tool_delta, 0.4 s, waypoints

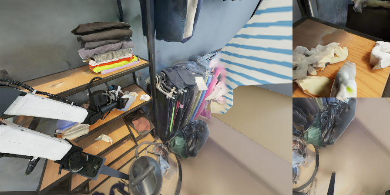R 517 169 170, 10 88 46, 98 -1 -21, 94. L -201 375 425, 41 36 84, 90 0 -44, 62. Camera 768, -7 67 74, 99 11 0

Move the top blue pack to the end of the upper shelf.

R500500500500500500501 L492496464502499499501
